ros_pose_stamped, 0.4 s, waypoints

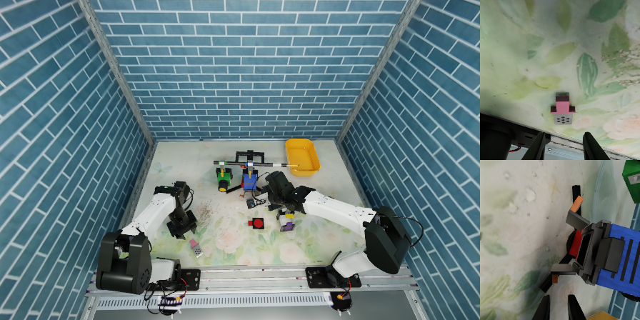R 299 -51 113, 50 37 -78, 76 26 60, 18. L 151 260 66, -20 -14 -97, 57 -82 0, 37. Camera -127 61 877, 64 -2 -77, -2 -100 1
right_pose: {position: {x: 0.2990, y: -0.0511, z: 0.1126}, orientation: {x: 0.525, y: 0.785, z: 0.311, w: 0.110}}
right_gripper: {position: 0.0177}
left_pose: {position: {x: 0.1506, y: 0.2595, z: 0.0662}, orientation: {x: 0.948, y: 0.294, z: -0.119, w: 0.039}}
left_gripper: {position: 0.0369}

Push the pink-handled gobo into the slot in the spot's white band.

right_pose: {position: {x: 0.3008, y: -0.0483, z: 0.1226}, orientation: {x: 0.525, y: 0.776, z: 0.329, w: 0.115}}
right_gripper: {position: 0.0171}
left_pose: {position: {x: 0.1505, y: 0.2595, z: 0.0661}, orientation: {x: 0.948, y: 0.294, z: -0.119, w: 0.039}}
left_gripper: {position: 0.0372}
